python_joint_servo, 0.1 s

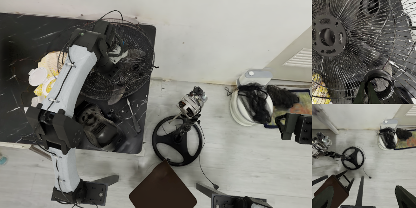R joints -12 77 98 -84 -7 -12, 277 -349 312, 47 3 -88, 3 -100 -2, 92. L joints -10 131 129 -84 1 20, 450 230 137, 7 -2 -100, -49 -87 -1, 7. Camera 134 23 820, 30 3 -95, 9 -100 0
right.servo_j([-0.215, 1.347, 1.706, -1.459, -0.125, -0.209])
right.gripper.move(0.092)
left.servo_j([-0.175, 2.280, 2.244, -1.463, 0.010, 0.343])
left.gripper.move(0.007)

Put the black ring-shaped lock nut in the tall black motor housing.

left.servo_j([-0.193, 1.964, 1.967, -1.387, -0.038, 0.310])
left.gripper.move(0.001)
